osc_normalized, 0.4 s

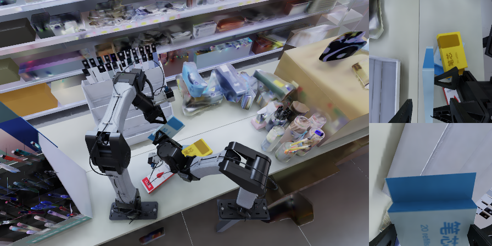R 288 101 135, 91 33 -27, 5 55 84, 85. L 324 101 225, -3 -54 -84, -91 -34 25, 47. Camera -154 2 886, 56 1 -83, -1 -100 -2

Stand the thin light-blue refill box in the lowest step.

[0.002, 0.003, 0.005, -0.004, -0.006, 0.001, 0.04, 0.015, -0.065, -0.086, -0.081, -0.019, 0.001, -0.01]
